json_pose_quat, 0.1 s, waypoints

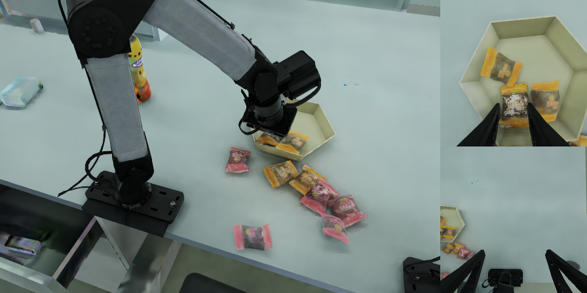R 271 -353 307, 45 1 -89, 2 -100 0, 95. L 257 78 49, 49 -8 -87, -17 -99 -1, 43. Camera -279 25 551, 64 22 -73, 32 -95 -1
{"right": {"position": [0.271, -0.353, 0.307], "rotation": [0.001, -0.973, -0.008, -0.232], "gripper": 0.095}, "left": {"position": [0.257, 0.078, 0.049], "rotation": [0.018, 0.963, -0.082, 0.256], "gripper": 0.043}}

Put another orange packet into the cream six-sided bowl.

{"left": {"position": [0.258, 0.077, 0.088], "rotation": [0.020, 0.963, -0.081, 0.255], "gripper": 0.044}}
